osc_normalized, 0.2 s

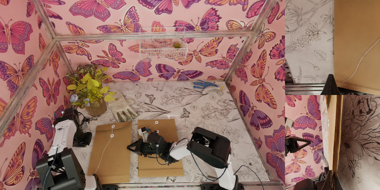R 205 152 65, 18 92 -36, -2 -36 -93, 3. L 208 383 104, -1 0 -100, -4 -100 0, 0. Camera -111 69 904, 63 1 -78, -1 -100 -2

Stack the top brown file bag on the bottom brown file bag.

[0.005, -0.005, 0.001, 0.000, 0.000, 0.000, 1.00, 0.000, 0.000, 0.000, 0.000, 0.000, 0.000, 1.00]
